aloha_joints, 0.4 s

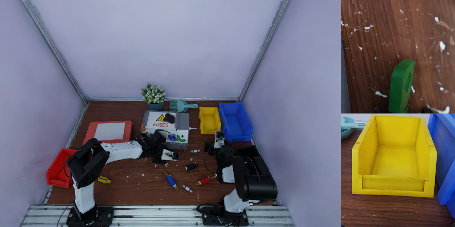R joints -1 91 12 61 -2 -2, 357 -312 76, 95 0 -31, 0 -100 3, 91. L joints -47 112 66 -16 12 58, 279 -41 20, 17 -49 -86, -93 21 -31, 35. Camera -117 -69 877, 64 1 -77, 0 -100 -1
[-0.812, 1.953, 1.147, -0.272, 0.217, 1.007, 0.39, -0.023, 1.583, 0.201, 1.067, -0.026, -0.043, 1.00]

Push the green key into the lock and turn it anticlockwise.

[-0.812, 1.958, 1.151, -0.270, 0.201, 1.006, 0.09, -0.023, 1.583, 0.201, 1.067, -0.026, -0.043, 1.00]
